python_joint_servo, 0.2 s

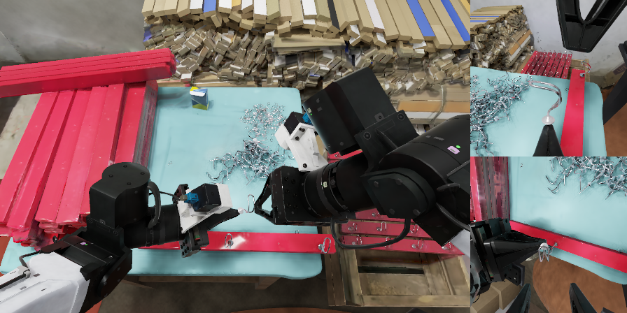R joints 30 67 56 -57 -22 29, 189 -47 172, 10 50 -86, 11 -86 -49, 41. L joints -23 69 11 26 46 29, 201 14 104, 26 -89 -37, -97 -25 -8, 1. Camera 56 5 569, 48 1 -88, 1 -100 0
right.servo_j([0.522, 1.178, 0.969, -0.989, -0.390, 0.512])
right.gripper.move(0.041)
left.servo_j([-0.397, 1.213, 0.197, 0.454, 0.808, 0.500])
left.gripper.move(0.001)

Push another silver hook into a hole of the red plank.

right.servo_j([0.529, 1.194, 0.992, -0.972, -0.389, 0.516])
right.gripper.move(0.042)
left.servo_j([-0.395, 1.225, 0.181, 0.485, 0.842, 0.497])
left.gripper.move(0.000)
